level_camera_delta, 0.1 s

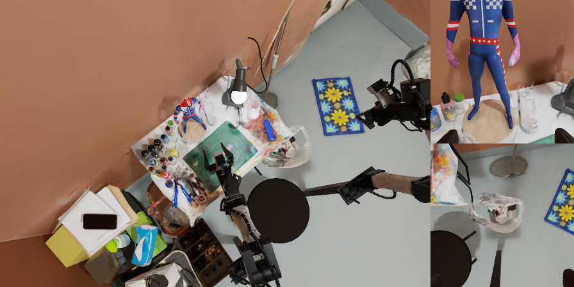R 571 870 346, -26 88 39, 85 1 53, 94. L -8 977 221, -39 6 92, 92 -1 39, 73. Camera 1185, 0 97 24, 100 0 0

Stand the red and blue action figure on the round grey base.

R500500500 L507483497504504503501
